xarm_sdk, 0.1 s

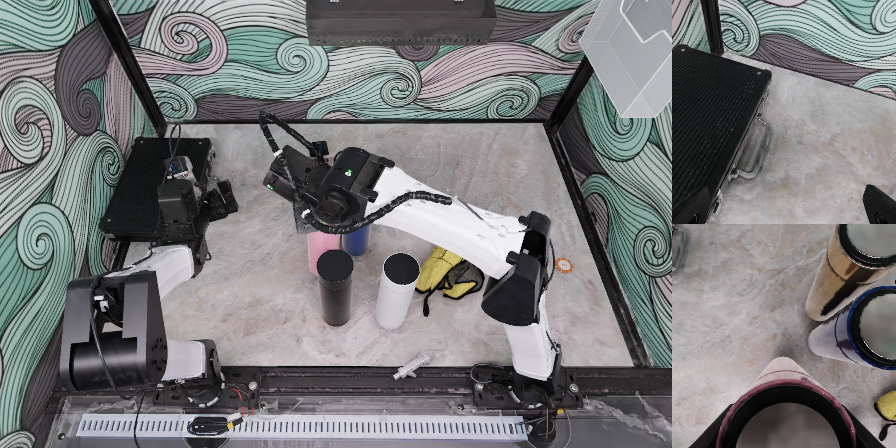R 254 79 240, 50 11 -86, 18 -98 -2, 64. L 377 343 150, 91 9 -41, 19 -96 19, 99. Camera -176 46 858, 55 1 -83, 1 -100 -1
right.set_servo_cartesian([253.8, 78.7, 240.4, -178.4, -30.9, 9.6])
right.set_gripper_position(553)
left.set_servo_cartesian([377.3, 342.8, 150.3, 155.1, -62.9, 33.4])
left.set_gripper_position(850)

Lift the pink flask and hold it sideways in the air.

right.set_servo_cartesian([267.8, 92.5, 305.2, -157.0, -34.4, -3.1])
right.set_gripper_position(410)
left.set_servo_cartesian([372.8, 320.9, 208.1, 123.7, -57.5, 51.2])
